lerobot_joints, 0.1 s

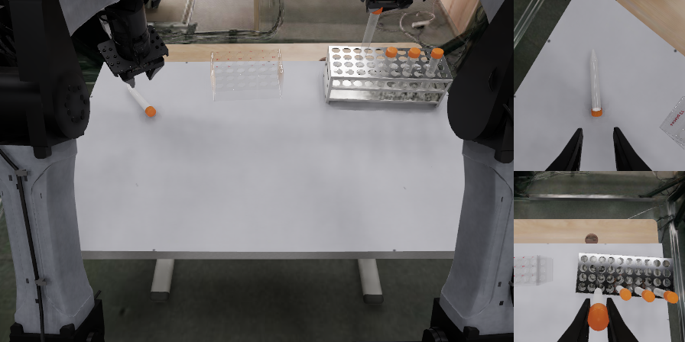R joints 3 125 130 -62 2 2, 542 -201 215, 54 0 -84, 0 -100 0, 20. L joints -3 128 115 -62 -11 -37, 498 235 97, 26 18 -95, 57 -82 0, 35. Camera -60 9 559, 59 0 -81, 0 -100 0
{"right_j1.pos": 3.3, "right_j2.pos": 125.0, "right_j3.pos": 129.7, "right_j4.pos": -61.9, "right_j5.pos": 1.7, "right_j6.pos": 2.5, "right_grip.pos": 21, "left_j1.pos": -3.1, "left_j2.pos": 128.5, "left_j3.pos": 114.6, "left_j4.pos": -61.6, "left_j5.pos": -10.7, "left_j6.pos": -36.9, "left_grip.pos": 37}

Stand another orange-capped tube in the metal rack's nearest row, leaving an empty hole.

{"right_j1.pos": 3.1, "right_j2.pos": 125.6, "right_j3.pos": 130.0, "right_j4.pos": -63.3, "right_j5.pos": 1.7, "right_j6.pos": 2.3, "right_grip.pos": 0, "left_j1.pos": -2.8, "left_j2.pos": 129.0, "left_j3.pos": 115.0, "left_j4.pos": -61.3, "left_j5.pos": -11.5, "left_j6.pos": -35.9, "left_grip.pos": 38}
